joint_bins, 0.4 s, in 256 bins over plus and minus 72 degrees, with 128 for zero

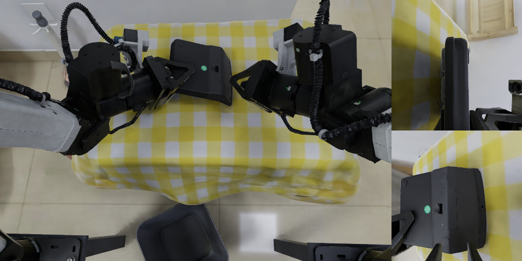R joints 29 88 39 8 -16 51, 322 -77 77, 50 59 -63, -4 -71 -70, 26. L joints -31 108 35 52 23 -70, 349 27 67, 54 -78 -33, 1 -38 93, 20. Camera 64 -8 544, 33 3 -94, 3 -100 -2

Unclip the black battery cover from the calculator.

128 128 128 128 128 129 73 128 128 128 128 128 128 0
